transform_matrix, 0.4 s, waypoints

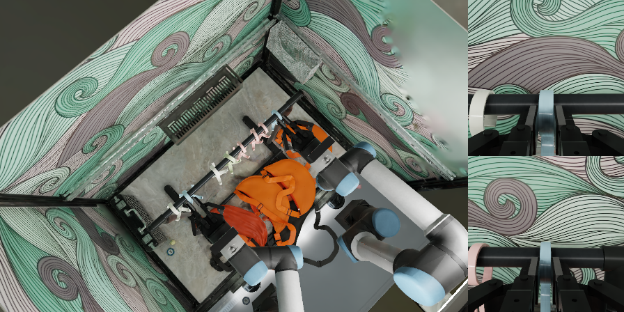R 559 -198 678, 100 0 0, 0 -100 0, 10. L 566 191 676, 100 -2 0, -2 -100 0, 12. Camera 470 107 1645, 12 -11 -99, -69 -72 0
right matrix: 0.001 0.000 1.000 0.559 0.004 -1.000 0.000 -0.198 1.000 0.004 -0.001 0.678; gripper: 0.010
left matrix: -0.005 -0.016 1.000 0.566 -0.003 -1.000 -0.016 0.191 1.000 -0.003 0.005 0.676; gripper: 0.012

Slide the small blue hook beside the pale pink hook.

right matrix: 0.001 0.008 1.000 0.559 0.004 -1.000 0.008 -0.198 1.000 0.004 -0.001 0.678; gripper: 0.025
left matrix: -0.005 -0.016 1.000 0.564 -0.002 -1.000 -0.016 0.180 1.000 -0.002 0.004 0.677; gripper: 0.000
